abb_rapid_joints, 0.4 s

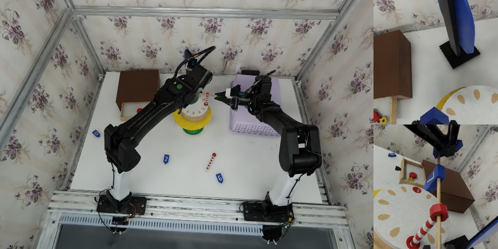R joints 8 109 71 14 -70 -49, 425 -81 224, 18 97 -13, 89 -11 45, 11. L joints -41 113 117 -58 -37 -21, 432 62 274, 75 15 -64, -1 -97 -24, 22. Camera -140 16 950, 50 3 -86, 5 -100 -1
T_ROB_R: MoveAbsJ [7.8,108.5,71.0,13.6,-69.6,-48.5], vmax, fine, tool0;
T_ROB_R: g_MoveTo 11.1;
T_ROB_L: MoveAbsJ [-40.7,112.9,116.9,-58.1,-37.2,-21.5], vmax, fine, tool0;
T_ROB_L: g_MoveTo 21.5;

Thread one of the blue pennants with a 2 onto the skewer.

T_ROB_R: MoveAbsJ [8.0,108.5,71.0,13.5,-69.7,-48.6], vmax, fine, tool0;
T_ROB_R: g_MoveTo 0.0;
T_ROB_L: MoveAbsJ [-43.6,119.0,124.0,-61.8,-40.1,-24.8], vmax, fine, tool0;
T_ROB_L: g_MoveTo 14.6;
